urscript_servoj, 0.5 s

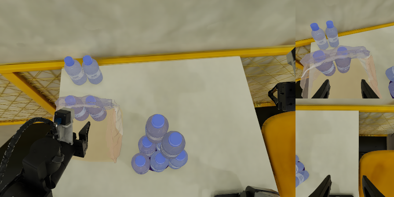R joints -13 77 97 -84 -6 -11, 273 -353 307, 46 0 -89, 0 -100 0, 51. L joints -29 41 32 -20 -11 -6, 263 203 202, 84 -24 -48, -28 -96 -1, 51. Camera 68 14 821, 39 -3 -92, -7 -100 0
servoj([-0.2183, 1.3370, 1.6982, -1.4606, -0.1009, -0.1980]) # right
rq_move(115) # right
servoj([-0.4995, 0.7230, 0.5665, -0.3569, -0.1937, -0.1014]) # left
rq_move(115) # left

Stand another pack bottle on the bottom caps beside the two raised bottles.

rq_move(113) # right
servoj([-0.3745, 0.8375, 0.4842, -0.1237, -0.0361, -0.0153]) # left
rq_move(113) # left
